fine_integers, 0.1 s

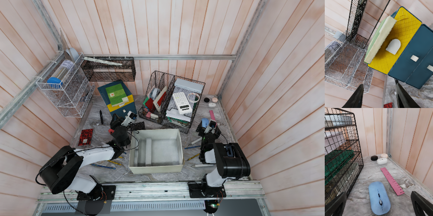R 357 -371 122, 93 -35 -10, -35 -93 -5, 97. L 369 208 211, 92 39 -1, 18 -46 -87, 49. Camera -120 -55 886, 63 -1 -77, -2 -100 0
35704,-37056,12210,21416,-4414,19574,9700,36874,20797,21091,-16554,5607,-12883,4906

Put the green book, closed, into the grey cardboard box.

35704,-37056,12211,21415,-4414,19575,9700,37805,18386,22369,-14927,7648,-10004,4764
